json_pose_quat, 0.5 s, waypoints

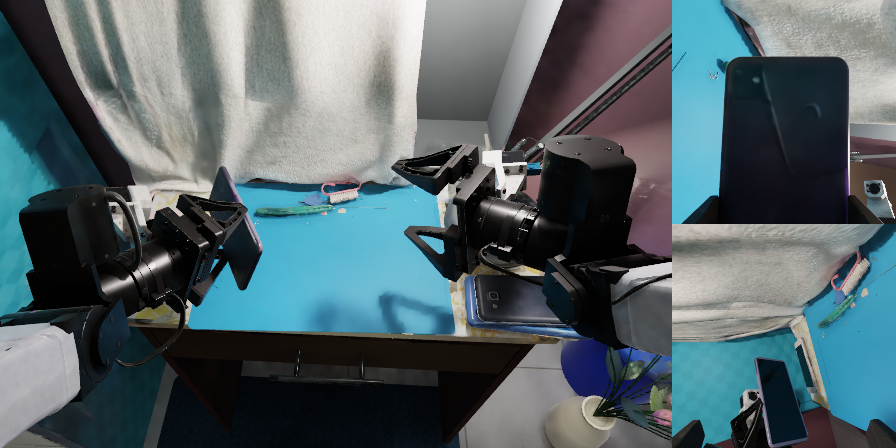R 389 -24 156, 53 78 -32, -23 -23 -95, 95. L 354 187 124, 75 -47 -46, 29 -39 88, 73. Camera 46 38 581, 59 4 -81, 6 -100 -1
{"right": {"position": [0.389, -0.024, 0.156], "rotation": [0.562, -0.769, 0.262, -0.153], "gripper": 0.095}, "left": {"position": [0.354, 0.187, 0.124], "rotation": [0.432, 0.781, 0.346, 0.291], "gripper": 0.073}}

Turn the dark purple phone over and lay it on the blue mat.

{"right": {"position": [0.402, 0.040, 0.152], "rotation": [0.660, -0.717, 0.220, -0.046]}, "left": {"position": [0.349, 0.128, 0.177], "rotation": [0.595, 0.704, 0.328, 0.207], "gripper": 0.062}}
